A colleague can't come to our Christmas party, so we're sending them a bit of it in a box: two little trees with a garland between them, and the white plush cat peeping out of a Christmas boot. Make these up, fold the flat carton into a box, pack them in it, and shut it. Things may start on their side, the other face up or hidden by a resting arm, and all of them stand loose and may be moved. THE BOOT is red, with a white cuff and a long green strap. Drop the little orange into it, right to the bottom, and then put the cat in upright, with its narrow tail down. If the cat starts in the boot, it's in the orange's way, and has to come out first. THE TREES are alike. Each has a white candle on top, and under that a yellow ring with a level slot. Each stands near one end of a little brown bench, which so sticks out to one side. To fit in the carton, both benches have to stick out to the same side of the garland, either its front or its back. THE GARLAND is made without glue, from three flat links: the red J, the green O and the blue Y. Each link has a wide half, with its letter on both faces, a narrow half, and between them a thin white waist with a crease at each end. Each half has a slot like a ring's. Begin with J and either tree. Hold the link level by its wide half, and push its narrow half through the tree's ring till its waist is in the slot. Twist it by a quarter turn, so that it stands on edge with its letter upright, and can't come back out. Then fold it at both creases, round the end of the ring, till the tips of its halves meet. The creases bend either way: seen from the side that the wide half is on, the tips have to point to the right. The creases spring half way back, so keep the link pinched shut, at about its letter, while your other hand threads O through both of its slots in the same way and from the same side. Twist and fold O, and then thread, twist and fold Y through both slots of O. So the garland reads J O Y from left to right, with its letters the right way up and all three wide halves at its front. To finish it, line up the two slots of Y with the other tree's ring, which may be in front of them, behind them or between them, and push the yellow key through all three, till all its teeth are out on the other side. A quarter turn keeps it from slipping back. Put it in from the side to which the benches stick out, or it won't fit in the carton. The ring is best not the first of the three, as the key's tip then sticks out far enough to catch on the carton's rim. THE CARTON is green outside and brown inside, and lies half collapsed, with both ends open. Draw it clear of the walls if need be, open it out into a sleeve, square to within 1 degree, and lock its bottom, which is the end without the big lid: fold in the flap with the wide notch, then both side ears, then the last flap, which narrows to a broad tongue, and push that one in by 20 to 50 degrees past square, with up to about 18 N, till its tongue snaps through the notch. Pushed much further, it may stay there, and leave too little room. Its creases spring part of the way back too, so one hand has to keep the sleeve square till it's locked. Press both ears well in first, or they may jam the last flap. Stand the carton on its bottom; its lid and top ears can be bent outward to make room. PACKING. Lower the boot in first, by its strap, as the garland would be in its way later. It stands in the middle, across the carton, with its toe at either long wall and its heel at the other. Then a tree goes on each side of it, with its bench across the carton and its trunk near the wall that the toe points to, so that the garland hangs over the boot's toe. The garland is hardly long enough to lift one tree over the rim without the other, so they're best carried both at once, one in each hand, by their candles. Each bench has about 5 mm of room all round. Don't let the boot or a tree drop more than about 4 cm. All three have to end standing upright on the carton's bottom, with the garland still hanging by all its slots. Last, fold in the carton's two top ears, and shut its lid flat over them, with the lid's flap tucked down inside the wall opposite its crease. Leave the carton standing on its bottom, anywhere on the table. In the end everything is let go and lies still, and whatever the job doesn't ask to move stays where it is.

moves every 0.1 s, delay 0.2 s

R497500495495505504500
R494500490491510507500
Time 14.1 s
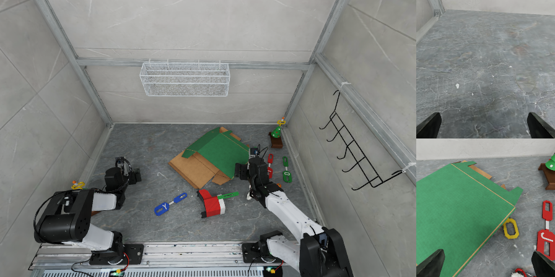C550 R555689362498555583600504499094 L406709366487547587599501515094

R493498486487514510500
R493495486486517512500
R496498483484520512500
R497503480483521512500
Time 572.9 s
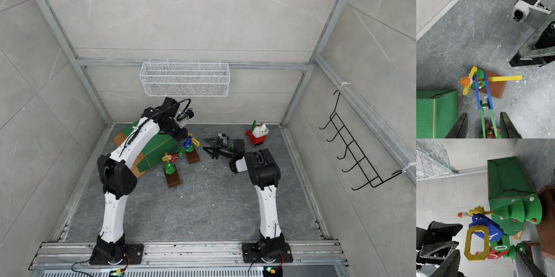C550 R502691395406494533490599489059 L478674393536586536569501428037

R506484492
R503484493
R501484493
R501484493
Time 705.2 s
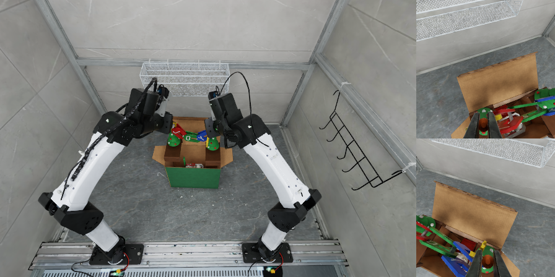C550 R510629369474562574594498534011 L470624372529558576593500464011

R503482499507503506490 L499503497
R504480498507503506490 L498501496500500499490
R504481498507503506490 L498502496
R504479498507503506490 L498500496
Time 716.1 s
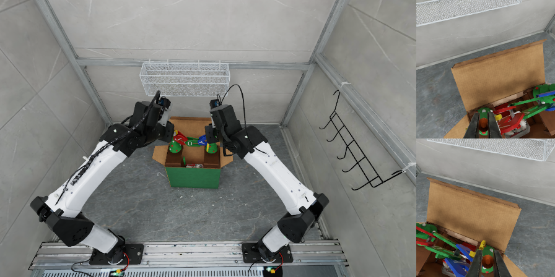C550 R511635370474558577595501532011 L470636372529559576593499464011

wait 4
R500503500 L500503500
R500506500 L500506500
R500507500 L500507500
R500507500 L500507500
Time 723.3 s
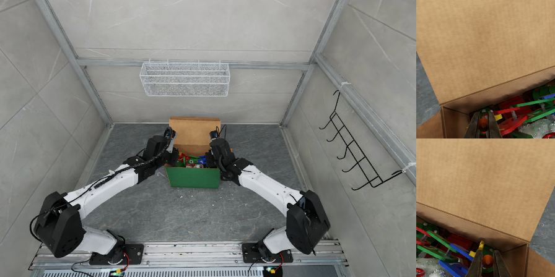C550 R511674370473557578595502531011 L470674372530557577593499464011

R501520500498500498490 L500519500497500502490
R501519500497500497490 L500517500497500502490
R500500500500500500490 L500500500500500500490
hold
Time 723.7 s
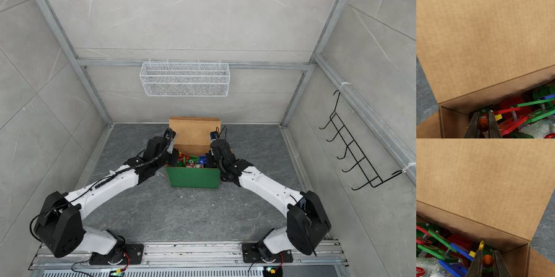C550 R511674369472556578595502532011 L470674372530557577593499464011

hold
hold
R500501500500500500507 L500501500500500500508
hold
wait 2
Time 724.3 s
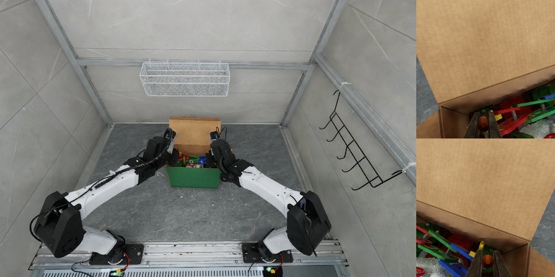C550 R511674369472556578595502532011 L470674372530557577593499464011

hold
R500501500500500500514 L500501500500500500514
L500501500500500500505
R501503499 L499504499
R503514497495500496490 L498514496495500503495
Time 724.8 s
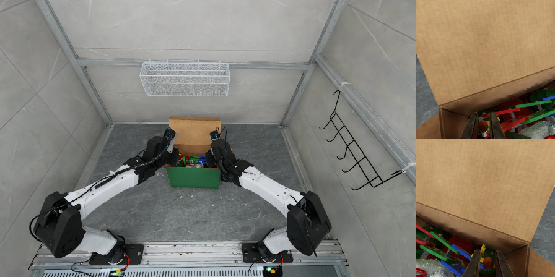C550 R510670370470551581595504532024 L471670373532551580593498464019

R503519496493500495490 L497518496493500504500
R503519496493500495494 L497518496493500504500
R503519496493500495500 L497518496494500504500
R503519496493500495500 L497518496494500504500
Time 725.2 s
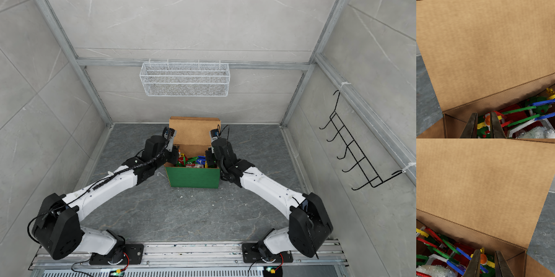C550 R510669370470550581595505532015 L471670373532551580593498464016

R503519496493500495500 L497518496494500504500
R503519496493500495505 L497518496493500504505
R503519496494500495505 L497518496493500504505
R503519496494500495500 L498517496494500504500
R503518496494500495500 L498515497495500503500
R503518496494500495500 L498515497495500503500
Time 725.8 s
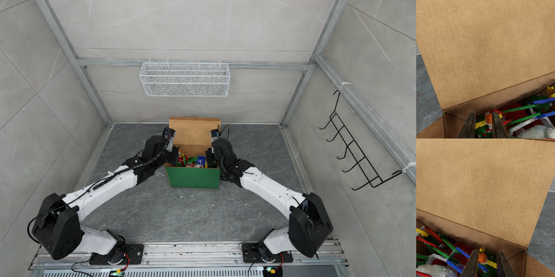C550 R510669370470550581595505532019 L471671373532552579593498464020

R503518496494500495500 L498515497495500503500
R503517497494500495506 L498515497495500503506
R503517497495500495506 L498515497495500503506
R502514497495500496500 L498515497495500503500
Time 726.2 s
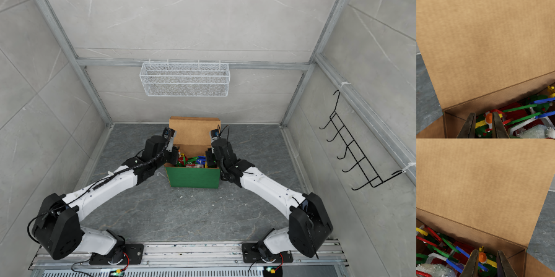C550 R510670370470551580595504532022 L471671373532552579593498464023

R502511498496500497500 L498514497495500503500
R501511498497500497500 L499513498496500503500
R501510499497500497500 L499510499497500502500
R502500495497500497500 L498497495
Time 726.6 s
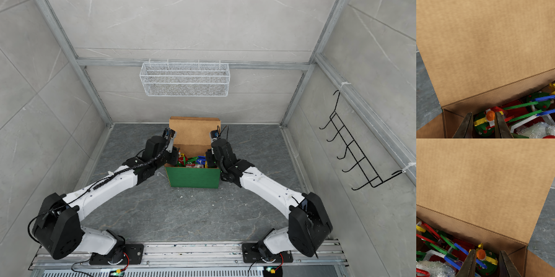C550 R511671370471553580595504532025 L471672372531554578593498464026

R504489491497500497500 L496487491
R505479488497500497500 L495477488
R507468486 L494467485
R507464483 L495457485
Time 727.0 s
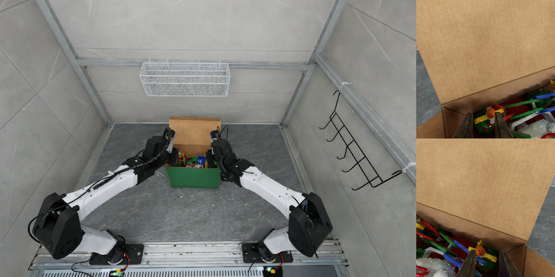C550 R511670369472555578595503532025 L470672371530557576593499464026

R507466482 L495455484
R506481486498500498500 L497467488
R505494490497500497500 L498481491
R505504492497500497500 L500491494
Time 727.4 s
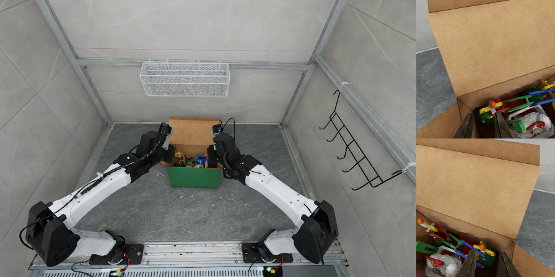C550 R513657365471553580595504532025 L467661368529556577594499465026

R503504494497500497500 L502493495
R502502495 L503490497
R502501496 L503489497
R501500497 L503488498
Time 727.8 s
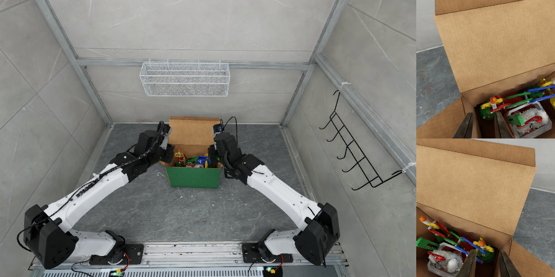C550 R513658365471555579595503532025 L467662367529558576594500465026

R501499497 L503488498
R501499497 L504488498
R501499497 L504488498
R501499497 L503488498
R501499497 L504488498
R501499497 L504488498
R501499497 L504488498
R501499497 L504488498
R501498497 L504488498
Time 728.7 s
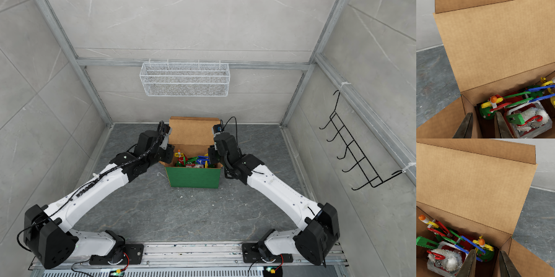C550 R513659364472555578595503532025 L467662367529558576594500465026

R500497498 L503488498
R500497499 L502489499
R500497500 L500492499
R501497500 L500495499
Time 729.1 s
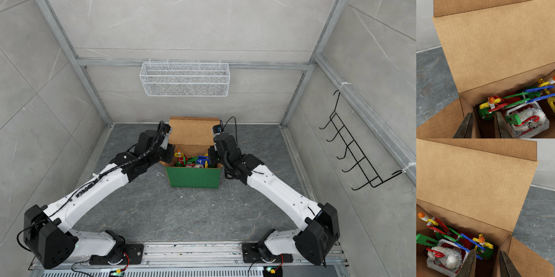C550 R513659364472556578595502532025 L467660367529557577594499465026

R500497500 L500496499
R500497500 L500496499
R500497500 L500496499
R500497500 L500496499
R500497500 L500497500
R500497500
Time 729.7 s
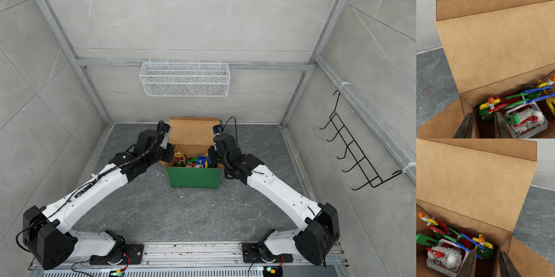C550 R513659364472557578595502532025 L467659366530556577594499465026

R500498500
hold
hold
hold
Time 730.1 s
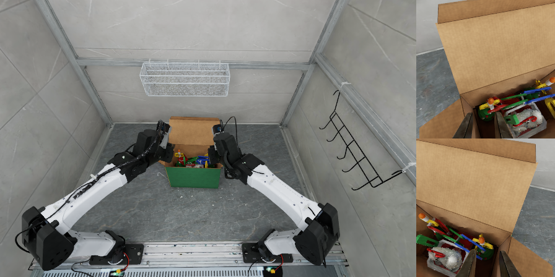C550 R513658364472556578595502532025 L467659366530556577594499465026

R511498489502500500490 L489499491501500500490
R522496479504500500490 L478496481503500499490
R526498475504500500494 L474497477503500499494
R529503474503500499492 L469500474503501500491
R530509475502500497492 L468506476502502502491
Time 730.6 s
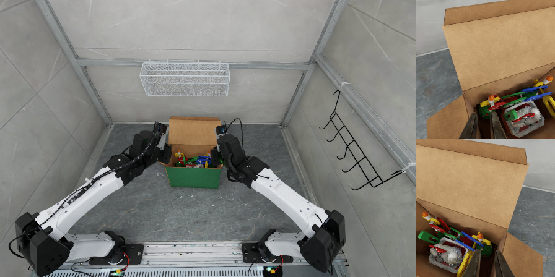C550 R518654358471551581595504532015 L463655361531552580594498465017

R527515479500500495500 L472513479500502503500
R531521483502500496494 L471520482502503503495
R534527487504499496494 L469525486503503502495
R525528492502499497500 L477526492502503502500
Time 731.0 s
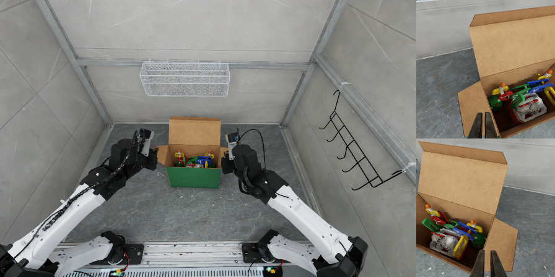C550 R527652351471546584595503532000 L453652354530547583594498466000

R520527500504497499500 L481525500505504500500
R516527507507496501500 L483526508508506499500
R517531508507495501500 L481529509508505499500
R504531509507495501500 L494528511508506499500
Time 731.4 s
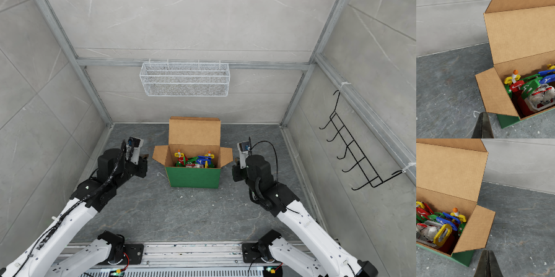C550 R538660349474544586596501528000 L443660352529545585595499468000

R489525513509493502500 L509523512510507498500
R476525516509493502500 L521523514510506498500
R472525517508495502500 L525525515509504498500
R469504515507496502500 L528505514508503498500
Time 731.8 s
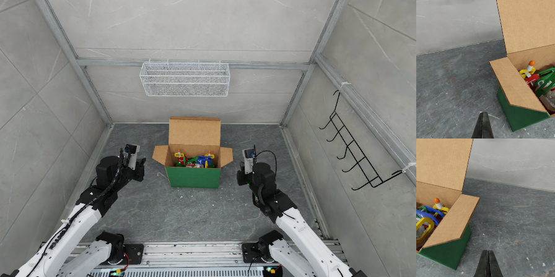C550 R541671351474540588596500528000 L440671354531540586594499467000

R473486513507499502500 L525486512507500498500
R476471510504501502500 L522471509504498499500
R476462510501502502500 L522465508500497500500
R474471508494502499500 L524474506493497502500
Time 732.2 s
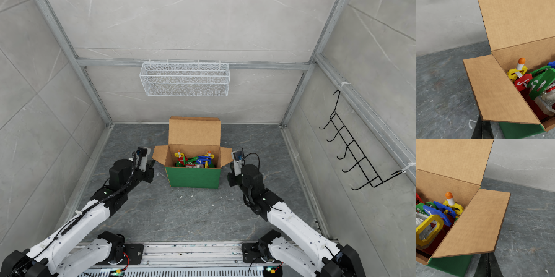C550 R529670354468537587594499534000 L452669357536536586592500462000

R473487505487502496500 L525489503487497505500
R474507502483502494500 L525509500483497507500
R477519500483502493500 L522521498482497508500
R482525498484502494500 L517525497484497507500
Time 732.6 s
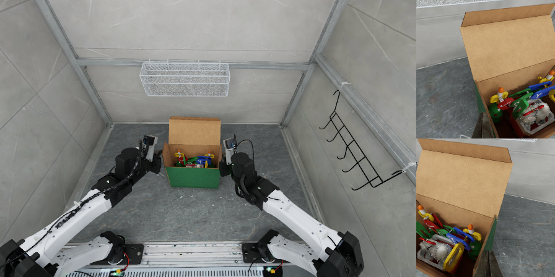C550 R520659356469541586594501534000 L460658359535540585592500462000

R490523497488502495500 L509524497488498506500
R492524497489501496500 L506524497489498505500
R493525497490500496500 L506524498490499504500
R491524499491500496500 L508522499491500504500
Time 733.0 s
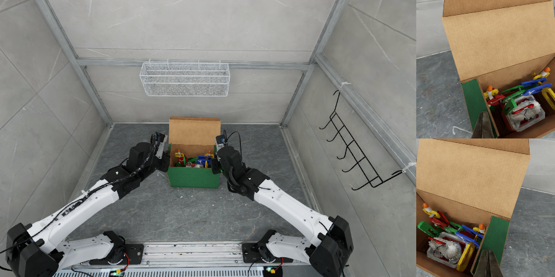C550 R516661356472550582595501532000 L465661358531550581593500464000

R491524499491499496500 L508522499492500504500
R491523499491499496500 L508522498492500504500
R492523498491499496500 L508522498492500504500
R491523498491499496500 L508522498491501504500
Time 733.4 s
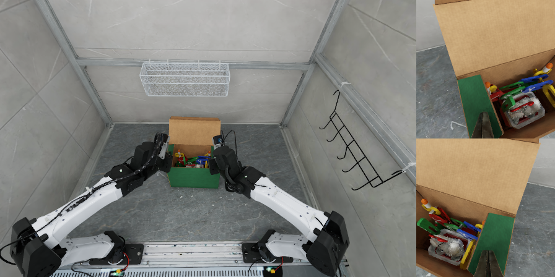C550 R514664356473554580595501531000 L467663359530554579594500465000

R493521498493499497500 L506520498492501503500
R495519498494499497500 L504518498494501503500
R496517498495499497500 L503517497495501503500
R496517498495498497500 L503517497495501503500
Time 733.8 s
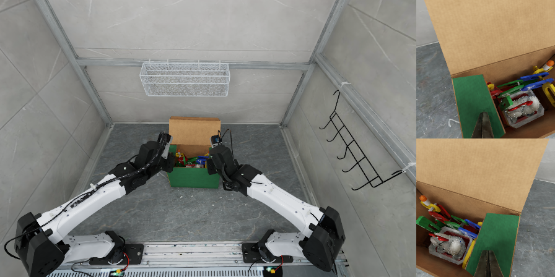C550 R512665356474557578595501531000 L468665359529557577594500465000

R496516498495498497500 L503516497495501503500
R496516498495498497500 L503517497495501502500
R496516498495498497500 L503517497495502502500
R496516498495498498500 L503517497495502503500
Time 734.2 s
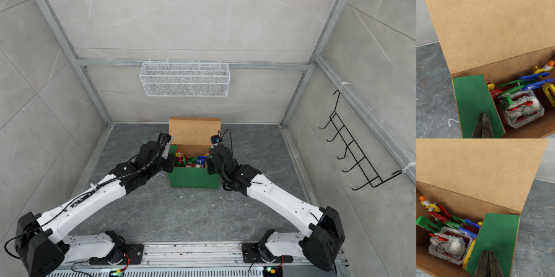C550 R512665356474557578595501531000 L468665359528557577594500466000

R496516498495498498500 L503517497495502503500
R496516498495498498500 L503516498495502503500
R496516498495498498500 L503517497495502503500
R496517498495498497500 L503516497495502503500
R496516498495498497500 L503516497495502503500
R497515497496498498500 L503516497495502503500
R498513497496498498500 L503516498495502503500
